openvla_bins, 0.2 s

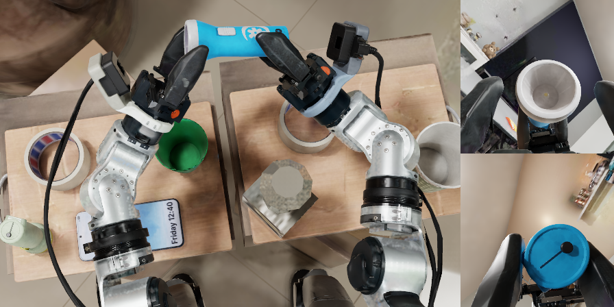R 34 -132 672, -71 -63 -31, -15 -29 94, 38. L -39 -126 659, 52 -80 -31, 17 45 -88, 76. Camera 920, 0 -24 -97

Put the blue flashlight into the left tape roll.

128 128 128 128 128 128 0 128 128 128 128 128 128 242
